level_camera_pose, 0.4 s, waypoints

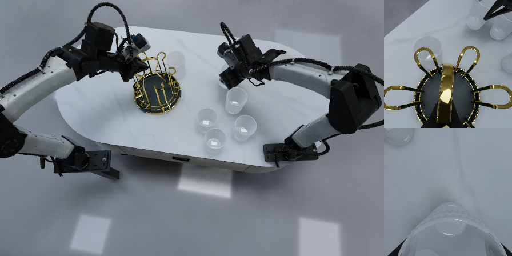R 134 752 499, -29 85 43, 76 -6 64, 76. L -176 656 471, 65 68 35, 46 1 -89, 7. Camera 854, -1 94 35, 100 2 0
R534688375471585543576494564076 L456664368565568535546501411007

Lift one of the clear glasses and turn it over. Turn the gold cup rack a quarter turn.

R528672374459567562571481568035 L454666368543572554579499439000
